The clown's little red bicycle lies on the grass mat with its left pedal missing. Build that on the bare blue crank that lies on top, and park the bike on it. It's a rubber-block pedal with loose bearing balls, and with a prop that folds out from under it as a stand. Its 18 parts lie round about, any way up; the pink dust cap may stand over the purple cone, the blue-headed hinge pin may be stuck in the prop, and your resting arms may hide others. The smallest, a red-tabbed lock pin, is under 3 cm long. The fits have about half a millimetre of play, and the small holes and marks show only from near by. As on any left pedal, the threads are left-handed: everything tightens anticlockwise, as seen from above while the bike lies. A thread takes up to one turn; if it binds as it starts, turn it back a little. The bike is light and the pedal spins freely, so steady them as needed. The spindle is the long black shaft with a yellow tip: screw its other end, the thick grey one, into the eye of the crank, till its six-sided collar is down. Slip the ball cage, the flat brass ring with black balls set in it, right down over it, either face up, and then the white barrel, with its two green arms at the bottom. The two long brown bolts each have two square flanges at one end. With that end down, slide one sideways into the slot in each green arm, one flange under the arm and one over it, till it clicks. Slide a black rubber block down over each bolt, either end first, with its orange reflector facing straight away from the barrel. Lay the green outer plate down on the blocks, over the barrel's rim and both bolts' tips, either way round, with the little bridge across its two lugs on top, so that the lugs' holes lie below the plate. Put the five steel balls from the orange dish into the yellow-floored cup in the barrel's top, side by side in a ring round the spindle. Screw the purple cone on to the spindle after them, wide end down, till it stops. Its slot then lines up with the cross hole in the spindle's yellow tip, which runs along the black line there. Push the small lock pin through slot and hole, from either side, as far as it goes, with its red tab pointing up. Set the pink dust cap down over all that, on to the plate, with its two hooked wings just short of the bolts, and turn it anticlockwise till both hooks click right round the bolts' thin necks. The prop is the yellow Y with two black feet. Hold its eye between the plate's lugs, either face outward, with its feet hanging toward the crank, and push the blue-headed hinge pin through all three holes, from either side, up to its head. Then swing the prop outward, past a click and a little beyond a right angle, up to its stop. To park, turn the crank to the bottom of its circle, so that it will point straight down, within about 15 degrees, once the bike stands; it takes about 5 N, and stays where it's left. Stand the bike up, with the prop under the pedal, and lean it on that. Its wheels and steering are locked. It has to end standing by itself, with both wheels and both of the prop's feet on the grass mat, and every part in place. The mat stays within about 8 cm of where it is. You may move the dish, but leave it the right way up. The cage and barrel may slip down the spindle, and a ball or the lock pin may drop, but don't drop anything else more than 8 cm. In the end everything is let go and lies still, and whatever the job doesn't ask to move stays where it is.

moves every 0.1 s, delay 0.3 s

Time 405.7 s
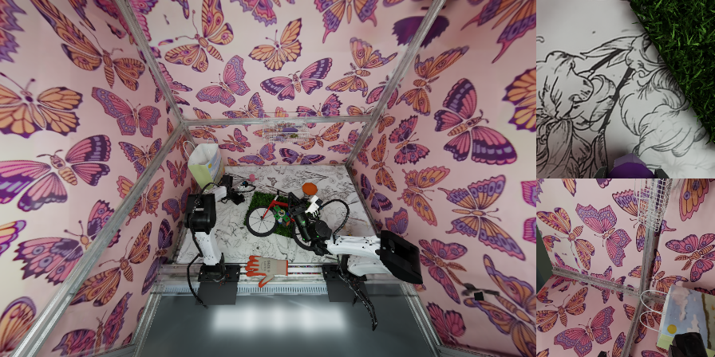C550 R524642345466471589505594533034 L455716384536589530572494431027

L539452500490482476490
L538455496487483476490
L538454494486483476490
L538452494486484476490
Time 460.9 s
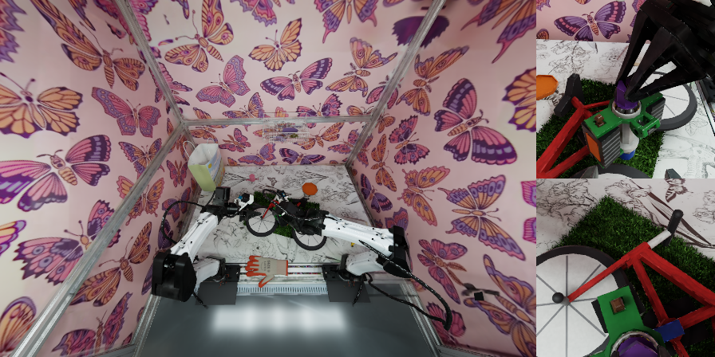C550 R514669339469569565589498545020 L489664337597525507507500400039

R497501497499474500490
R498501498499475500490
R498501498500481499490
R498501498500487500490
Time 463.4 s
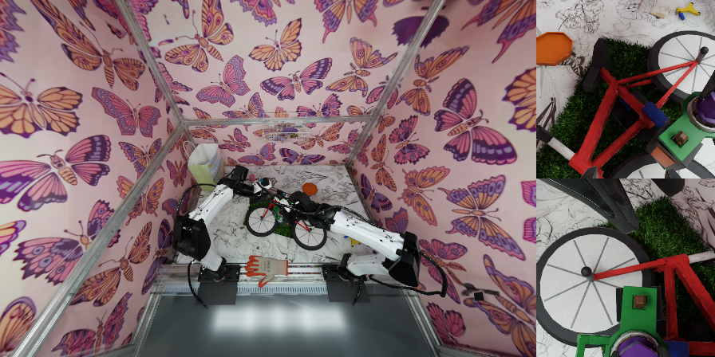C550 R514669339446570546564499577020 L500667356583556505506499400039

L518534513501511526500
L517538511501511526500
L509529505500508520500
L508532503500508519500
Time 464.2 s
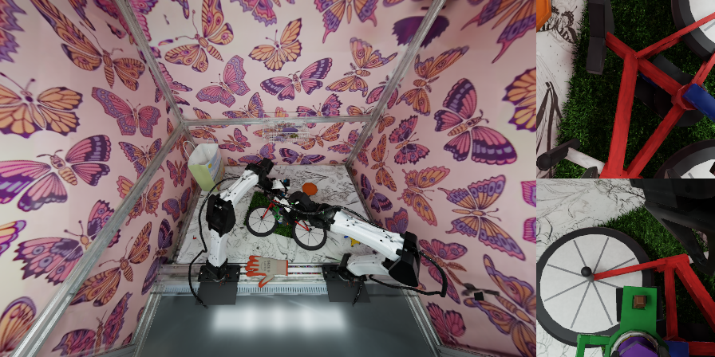C550 R514669339446570546564499577020 L514681368554584496488503401039

L503524496500506511500
L502519498500505509500
L501516498500504508500
L501515497499504507500
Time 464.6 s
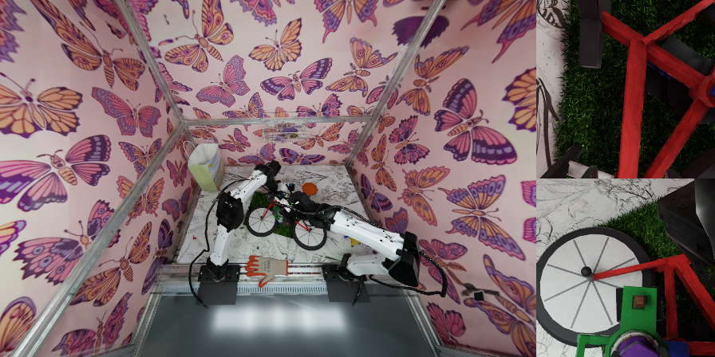C550 R514669339446570546564499577020 L517690370542590494481503402039

L500515497499504507500
L501515496499504507500
L502515496499504507500
L501513495499504506500
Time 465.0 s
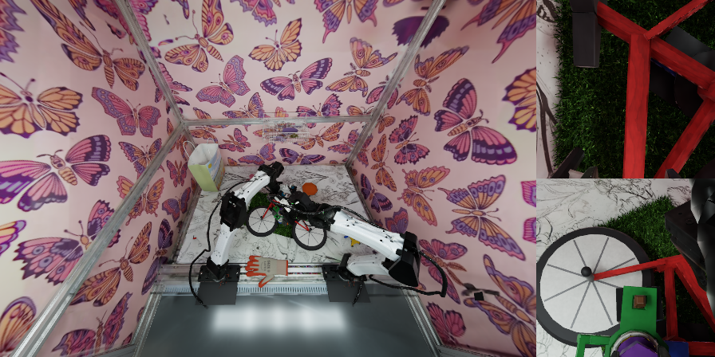C550 R514669339446570546564499577020 L518693370538593494478503403039

L500511495498503505500
L498508495498502504500
L498507496498502503500
L499507496498502503500
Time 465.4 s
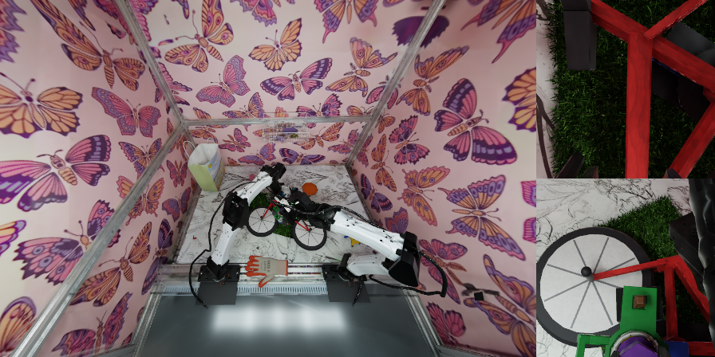C550 R514669339446570546564499577020 L519695371534594494475503403039

L499506496498501503500
L499506496498501503500
L499504496
L500501498
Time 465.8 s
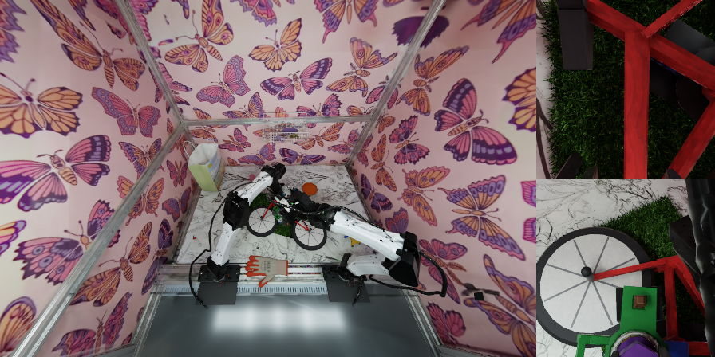C550 R514669339446570546564499577020 L519696370533594494474503403039

hold
hold
hold
hold
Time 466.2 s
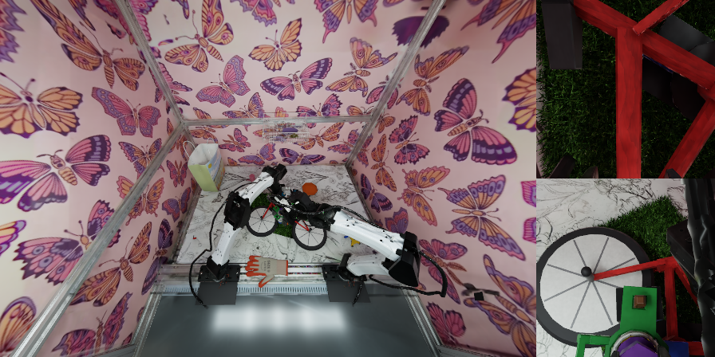C550 R514669339446570546564499577020 L518697369531595492473500404039

hold
L503507502501500499500
L507512504502499498500
L509519502
L509522500
L508520499501499499500
L507515500
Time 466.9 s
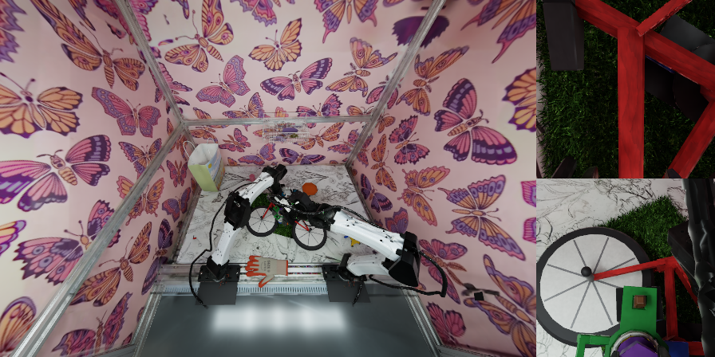C550 R514669339446570546564499577020 L519699370531595492473501404039

L506512501
L505511501500498500500
L504511500
L503513499
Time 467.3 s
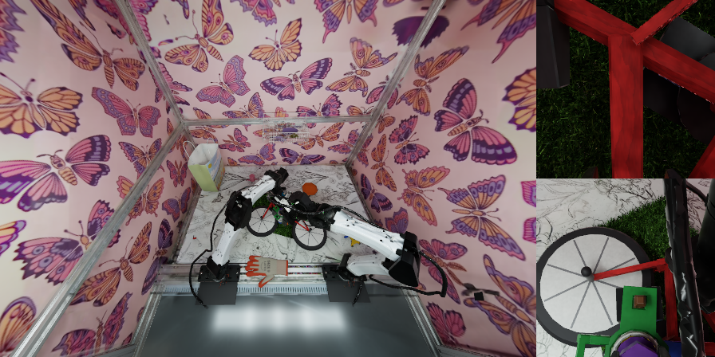C550 R514669339446570546564499577020 L521704368531595492472501404039

L503513499
L502511499
L502508500
L501506500
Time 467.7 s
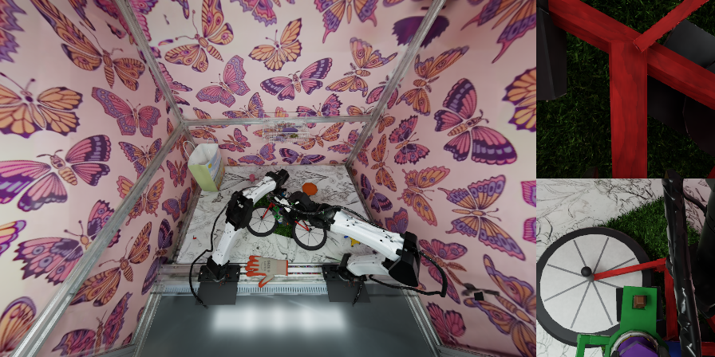C550 R514669339446570546564499577020 L522707368531595492472501404039

L501506499
L500506499
L500505499
L500504499
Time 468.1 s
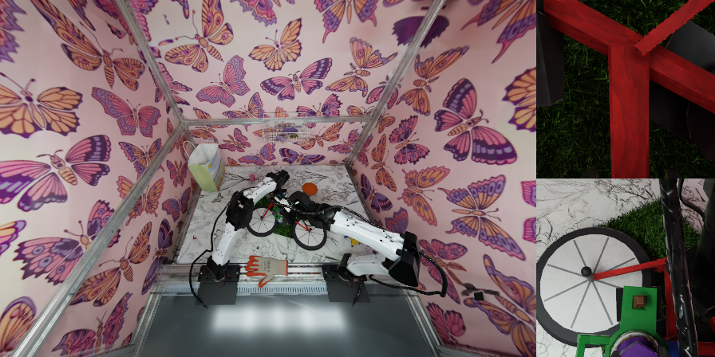C550 R514669339446570546564499577020 L522708368531595492472502404039

L500502500
hold
hold
hold
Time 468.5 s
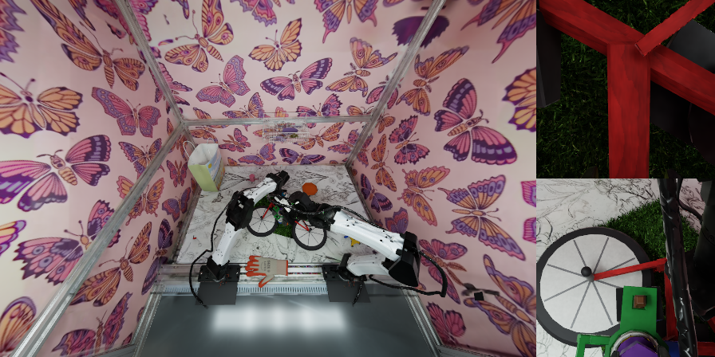C550 R514669339446570546564499577020 L522709368531595492473501404039

hold
L500499500500500500462
L500499500500500500462
L500499500499500500482
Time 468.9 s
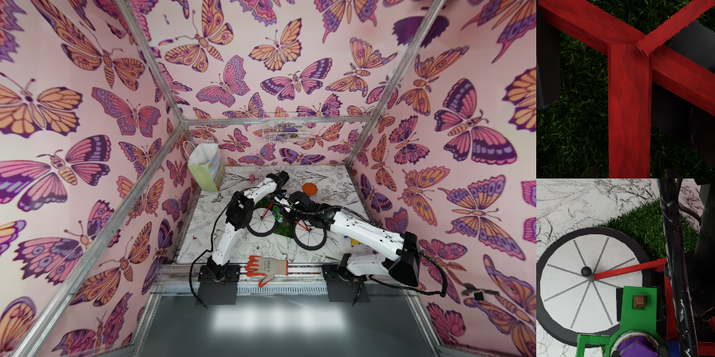C550 R514669339446570546564499577020 L522709368531595492474501404039

L500499500499501500483
L501499500500501500483
L501499500500501500483
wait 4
R499500496500495500490
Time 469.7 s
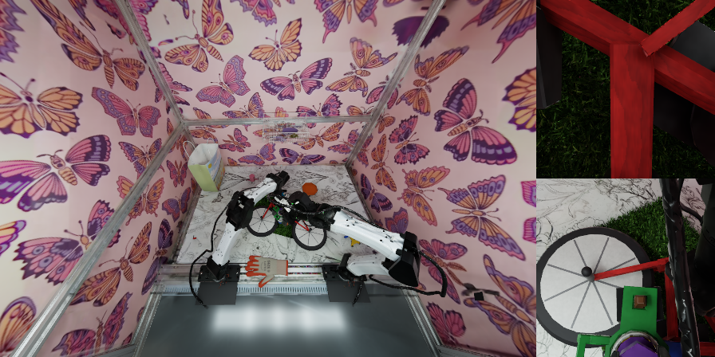C550 R514669339446570546564499577020 L522709368531595492474501404018

R498500493500491500490
R500500492500488500490
R501500491500485500490
R502500489500484500490
R503501488500483499490
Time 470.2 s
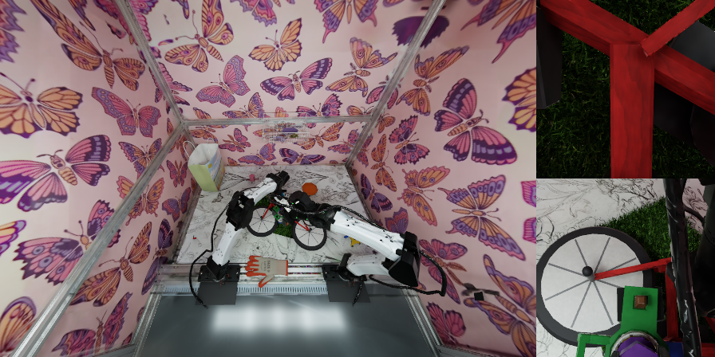C550 R514669339445570545563499578020 L522709368531595492474501404018

R505501487500483499490
R506501487499483499490
R507501486499482498490
R508501485500482498490
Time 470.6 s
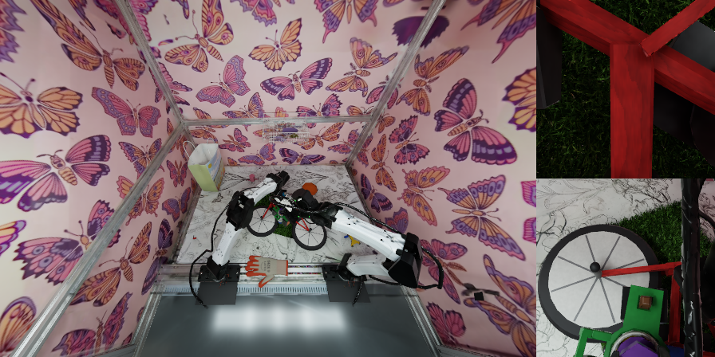C550 R514669339439569539554500584020 L522709368531595492474501404018

R509501485500482497490
R510502485500482497490
R511501486500483497490
R511501487500483497490
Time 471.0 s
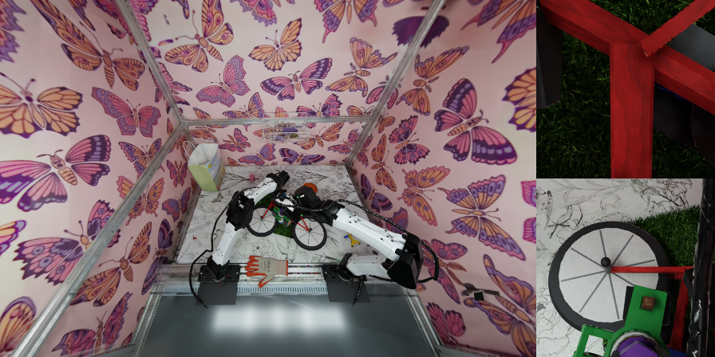C550 R515669338434569531543500590020 L522709368531595492474501404018

R512501489499484497490
R512501490499484497490
R512501492499485497490
R513501493500486497490
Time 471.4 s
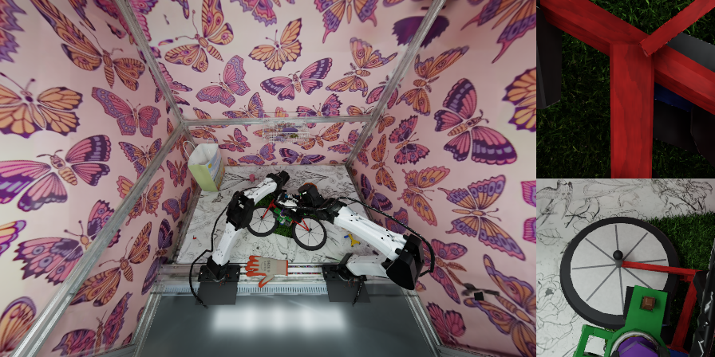C550 R516669337431568524532500595020 L522709368530595492474501404018

R511500494500490497490
R510500495500493497490
R508500496500496497490
R508500496500498497490
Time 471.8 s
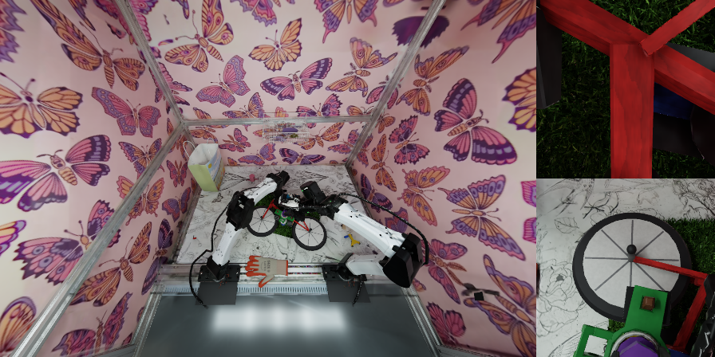C550 R518669336428568513518500598020 L522709368530595492474501404018

R507500497500498497490
R507500497500499497490
R506499498
R506499498
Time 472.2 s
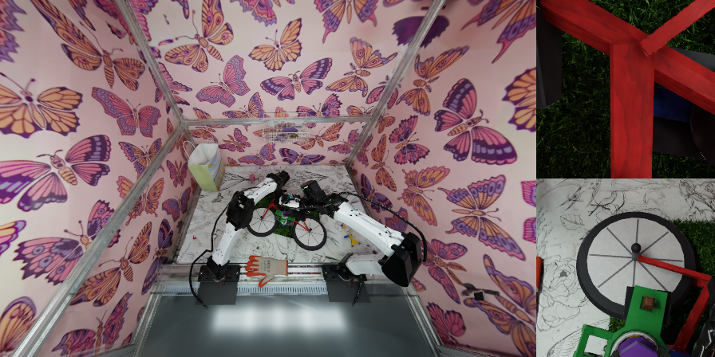C550 R518669336428568510514500599020 L522709368530595492474501404018

R505500498
R504500499
R503499499
R503499499
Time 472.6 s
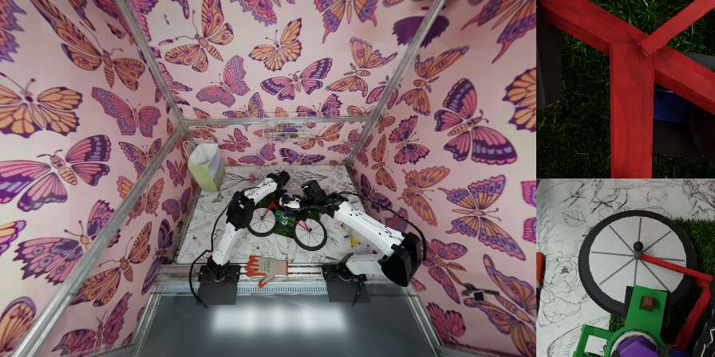C550 R519669335428569509512500599020 L523709368531595492473501404018

R503499500
R502499500
R502499500
R502499500
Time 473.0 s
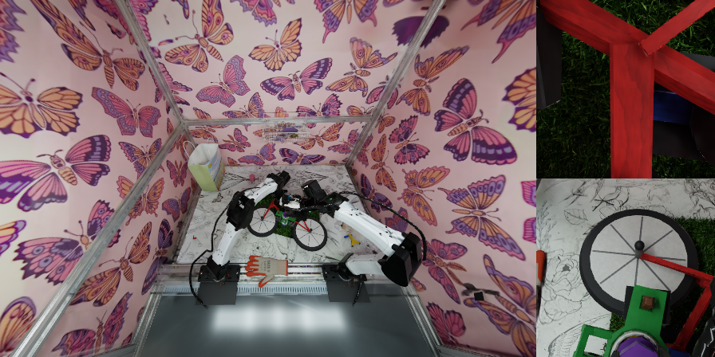C550 R519669335428569509512500599020 L523709368531595492473501404018

hold
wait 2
L498501500
L498501501
L497501501
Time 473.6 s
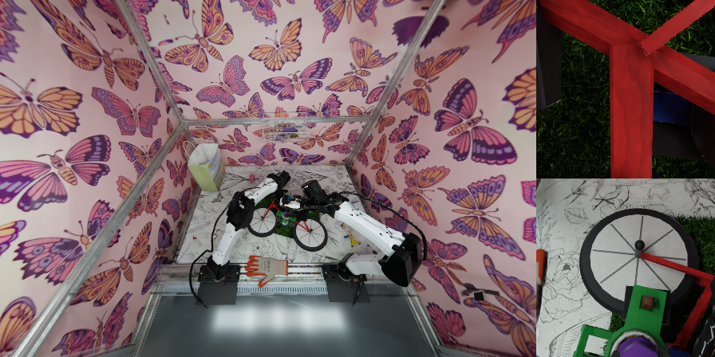C550 R519669335429570509512500599020 L524709368531595492472501404018

R500500501500501500523 L497501501500499501519
R500500501500500500523 L497501501500499501519
R499499501500500501520 L497501501500499501517
R489492504504497506500 L499501499499497501500
R485489505505496508500 L500501498498496501500
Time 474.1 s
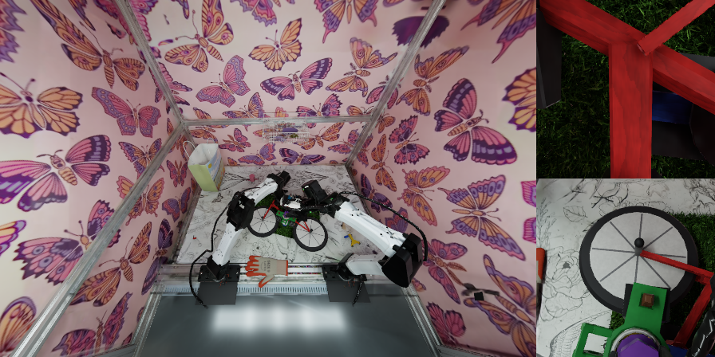C550 R521670334431572509515502599031 L524709368532595492471502404027

R485489505505495508500 L501500498499496501500
R486490504505496507500 L501500499499497501500
R488492504504496506500
R491494503503497505500
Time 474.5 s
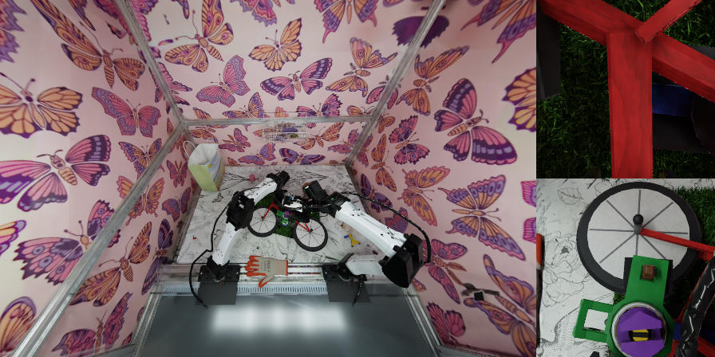C550 R523671334434575509517503598042 L523709368531595492470502405036

R494497502502498503500
R497500501
R499502500
R500503499
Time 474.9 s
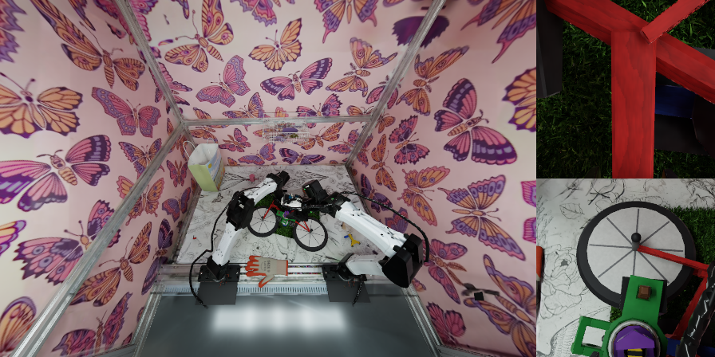C550 R521669335430571510515501599042 L523709368531595492473501404036

R501504499
R501504499
R501503499
R501503499
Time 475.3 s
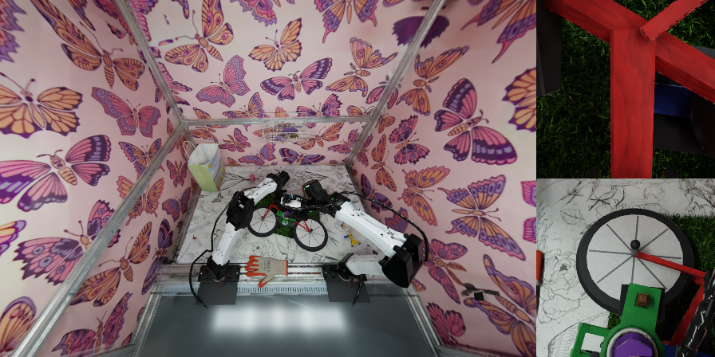C550 R520668335429570510514500599042 L522709368531595492473500404036

R501502500
R501502500
R501502500
hold
hold
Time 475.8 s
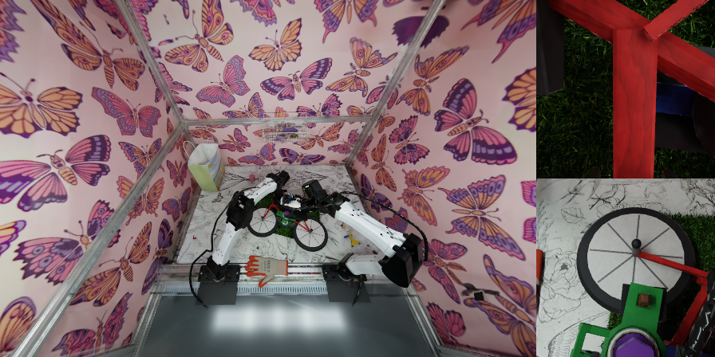C550 R520669335429570510514500599042 L522709368531595492473501404036

hold
R506498495499498499500 L494494496498500501500
R511496490498496498500 L489488493496500502500
R512484490500494506500 L481476496498500503500
R510471492504492516500 L475466501500499502500
R513470493506493523500 L465462506504496503500
R516477490506493526500 L457459509507494503500
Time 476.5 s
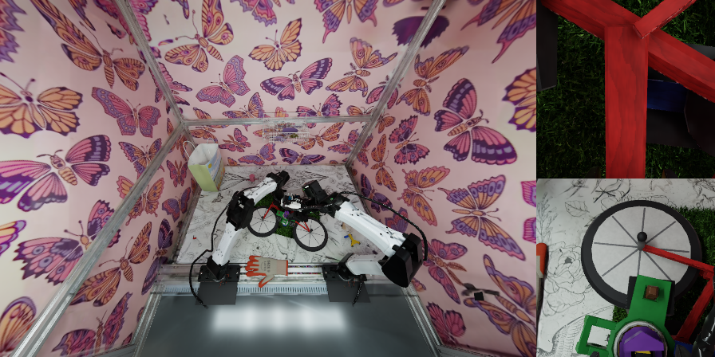C550 R521670334430571508512501599042 L522709367530595491473499404036

R513484491506493524500 L460460507508495503500
R511487493506493522500 L458466500507495504500
R509488493506493522500 L456476494505495505500
R511490493506494522500 L451481489503494506500
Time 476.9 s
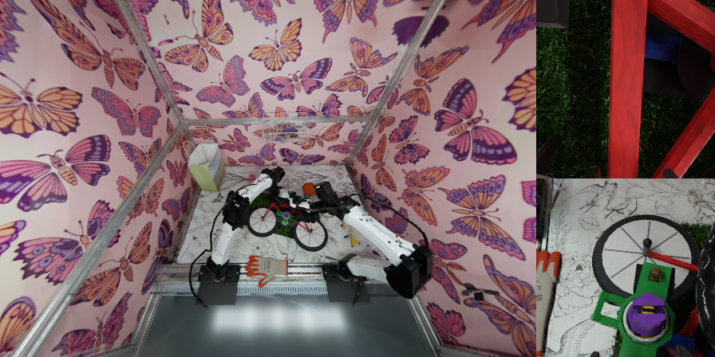C550 R528667332420559506509503600042 L513701370526596493477499403036

R508489494506495518500 L462483493504495504500
R507488494506495517500 L462482493505495504500
R508489494506495518500 L461483489505495505500
R512493493505495519500 L455484486504495505500
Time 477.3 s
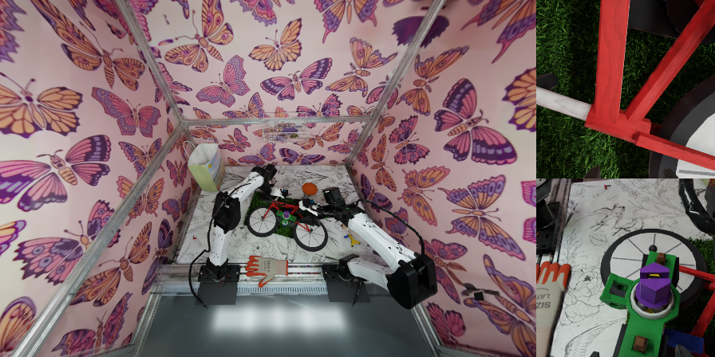C550 R533669330411545504507505600042 L500695369522598498483501401036

R510492494505495516500 L464484491505496504500
R504487496506496512500 L464485490505495504500
R500485497507496508500 L463488485505495505500
R500487498506497505500 L456490480504494506500
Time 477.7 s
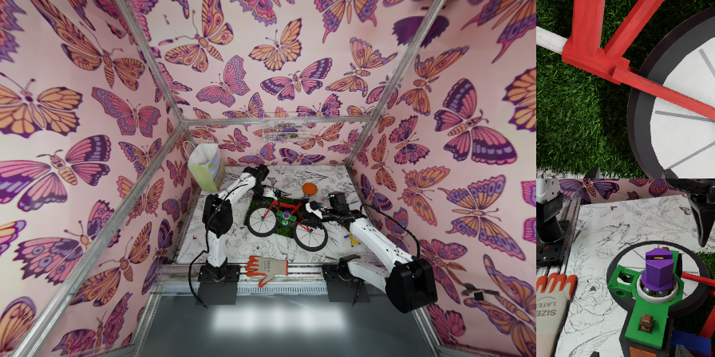C550 R537671328405532503506506600042 L489692366516599500488502401036

R500489498504498504500 L465489486504495504500
R501490499504499503500 L466489486505495504496
R501491499503499503500 L465493482504495505500
R501492499503499502500 L458496475503494506500
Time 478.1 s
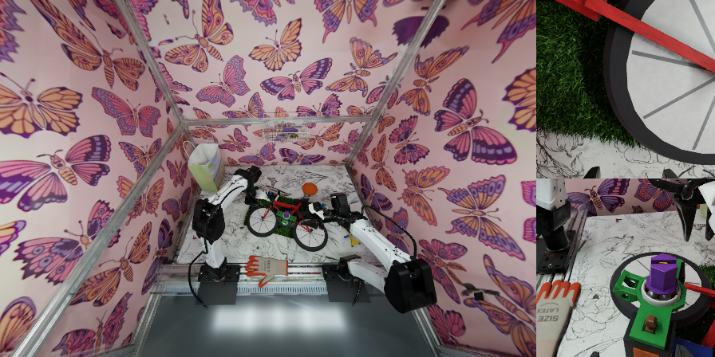C550 R537670328403526502503503600042 L479691361511599502493503400036

R501495500 L466494482504495505500
R500497501 L466495483505496505500
R500498501 L465499482505496506500
R500498501 L458503477504495508500
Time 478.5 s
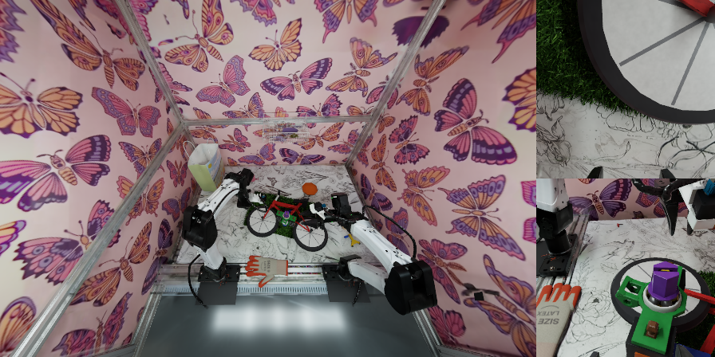C550 R537669327403524501502501600042 L467689355506600505500505400033

R500498501 L467500484504497506500
R500498501 L467502489505498507500
L463505491505498508500
L455509488504497509500
